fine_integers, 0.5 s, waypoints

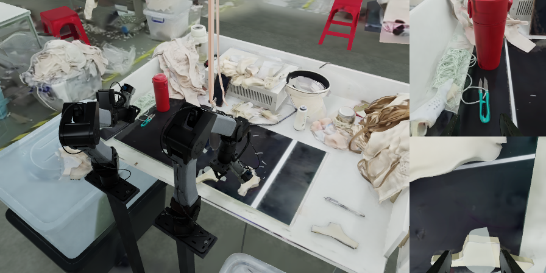R 261 -150 37, 2 12 -99, -100 10 -1, 49. L 283 308 117, 88 18 -44, 18 -98 -4, 41. Camera -423 -553 944, 60 43 -68, 58 -82 0
26092,-14961,3710,-20444,22551,1045,4950,28302,30757,11698,-25568,-1957,-15781,4135

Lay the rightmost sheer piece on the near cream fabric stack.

24893,-17909,9318,-20599,22679,1231,5028,28302,30739,11696,-25572,-1960,-15789,4160
